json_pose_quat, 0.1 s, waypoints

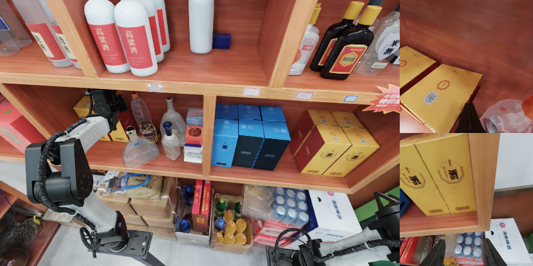R 203 -589 151, 95 4 -32, -1 -99 -16, 45. L 483 457 264, 86 39 -33, 45 -88 15, 0. Camera -107 12 734, 68 7 -73, 11 -99 0
{"right": {"position": [0.203, -0.589, 0.151], "rotation": [0.061, -0.812, 0.052, -0.579], "gripper": 0.045}, "left": {"position": [0.483, 0.457, 0.264], "rotation": [0.077, -0.781, -0.231, -0.576], "gripper": 0.000}}

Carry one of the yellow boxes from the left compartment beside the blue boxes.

{"right": {"rotation": [0.063, -0.812, 0.050, -0.579]}, "left": {"position": [0.483, 0.461, 0.277], "rotation": [0.136, -0.783, -0.169, -0.583]}}
